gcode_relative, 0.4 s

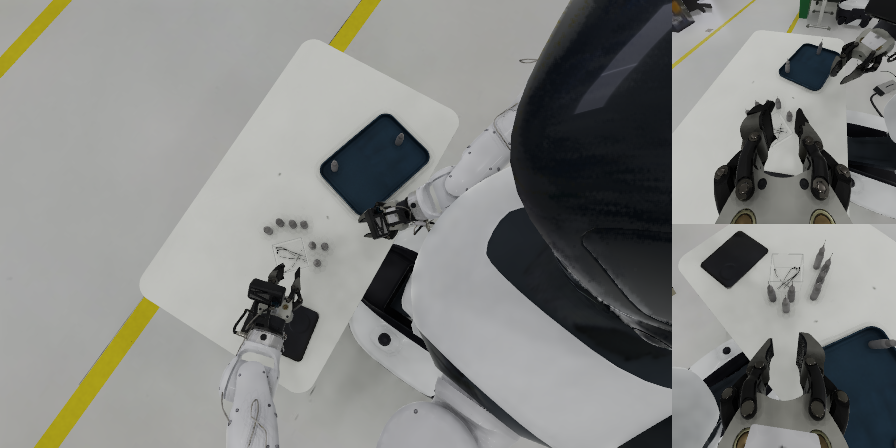R 223 -24 135, 50 61 -61, 77 -63 0, 33. L 315 171 214, 29 -89 -34, -95 -31 0, 25. Camera 212 137 972, 10 -15 -98, -84 -54 0

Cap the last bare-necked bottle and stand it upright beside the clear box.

M2
